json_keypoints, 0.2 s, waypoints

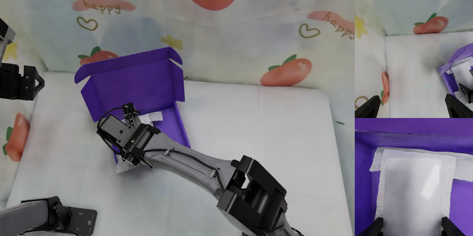R 242 116 49, 35 17 -92, 42 -91 -1, 68. L 281 358 299, 47 0 -88, 0 -100 -1, 92. Camera 36 -23 786, 37 4 -93, 11 -99 0
{"right": {"points": [200.1, 95.5, 159.7, 223.8, 155.6, 49.5, 260.8, 76.3, 48.9]}, "left": {"points": [223.6, 357.3, 404.6, 280.3, 301.8, 298.6, 280.7, 413.8, 299.3]}}

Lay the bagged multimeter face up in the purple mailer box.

{"right": {"points": [204.5, 86.1, 210.7, 234.7, 131.3, 101.2, 250.8, 88.2, 97.6]}, "left": {"points": [214.4, 355.9, 403.0, 274.9, 294.3, 302.6, 282.6, 406.1, 301.2]}}
